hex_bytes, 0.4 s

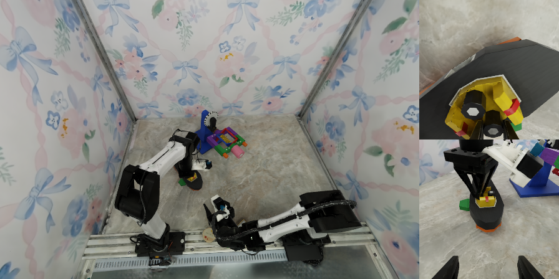R 14 732 242, -50 26 83, 85 0 52, 56. L -102 758 385, -2 100 1, 14 1 -99, 18. Camera 859, 1 78 62, 100 -1 0

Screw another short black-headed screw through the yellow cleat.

8008008008008008006597FF7FC80080B7FDBB2D5D
